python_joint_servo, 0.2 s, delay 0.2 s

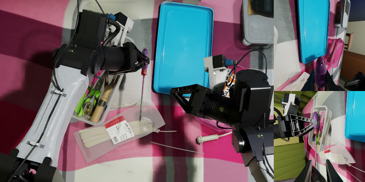R joints 7 79 55 -26 -45 37, 326 -69 182, 37 75 -55, -3 -58 -82, 28. L joints -13 114 91 -44 44 -25, 415 15 139, 12 -74 -66, -1 -67 74, 19. Camera 227 27 861, 15 0 -99, 2 -100 0
right.servo_j([0.130, 1.385, 0.961, -0.448, -0.779, 0.652])
right.gripper.move(0.028)
left.servo_j([-0.226, 1.984, 1.586, -0.764, 0.762, -0.438])
left.gripper.move(0.019)

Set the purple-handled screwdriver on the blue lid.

left.servo_j([-0.285, 1.922, 1.498, -0.626, 0.842, -0.600])
left.gripper.move(0.003)
